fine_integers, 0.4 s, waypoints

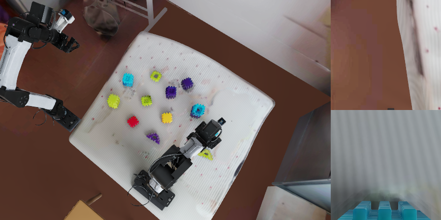R 383 -378 19, 53 -12 -84, -22 -97 0, 80. L 274 352 315, 48 0 -87, -1 -100 0, 95. Camera 30 -353 1234, 25 18 -95, 60 -80 0
38301,-37796,1855,29357,-3329,8739,8047,27407,35179,31531,30382,-70,7848,9451

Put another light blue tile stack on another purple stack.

38685,-37863,1844,29276,-3343,8951,3168,27412,35172,31542,30379,-76,7855,9460
